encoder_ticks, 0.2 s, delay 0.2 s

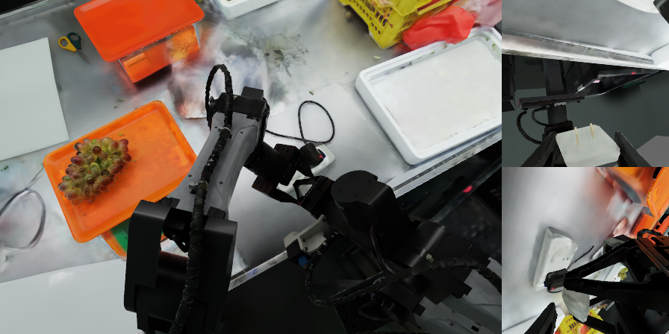R joints 21 44 23 -26 6 -104, 237 -136 186, 68 15 -72, 57 49 65, 55. L joints -36 131 104 -73 50 -62, 250 -136 168, -55 -55 -63, 57 -80 19, 55. Camera 137 26 729, 33 -14 -93, -39 -92 0
2292,2546,2315,1755,2117,861,55,1634,3542,3235,1213,2619,1340,55

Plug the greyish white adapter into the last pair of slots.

2294,2553,2294,1779,2117,861,56,1634,3542,3235,1214,2619,1340,49
